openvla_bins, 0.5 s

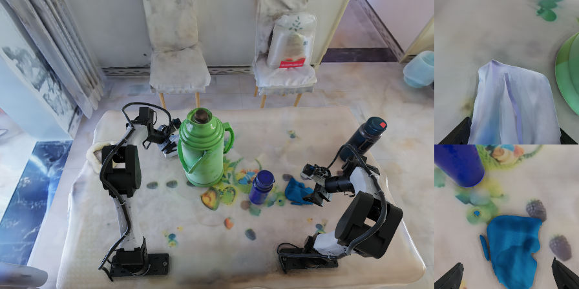R 356 170 949, -52 25 82, 44 -74 51, 91. L -189 -13 1103, 56 18 80, 46 74 -49, 73. Camera 970, 1 -55 -84

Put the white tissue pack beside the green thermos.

128 128 129 128 128 128 255 128 129 130 129 127 127 149
